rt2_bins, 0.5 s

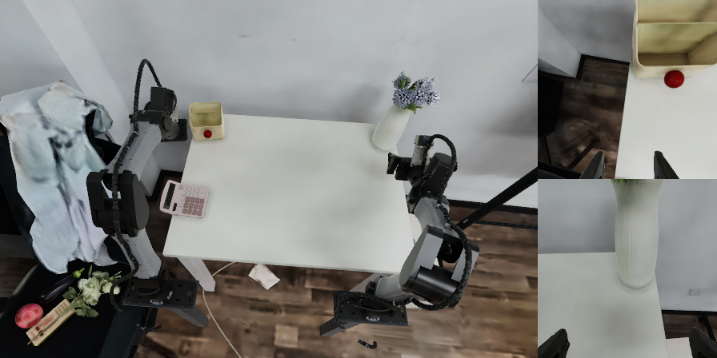R 426 -411 181, 91 3 -41, 2 -100 -4, 93. L 470 326 168, 54 5 -84, 13 -99 2, 38. Camera -161 -5 965, 52 2 -86, 7 -100 2

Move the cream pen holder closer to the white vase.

0 154 120 116 128 94 129 0 159 124 106 127 124 133 150
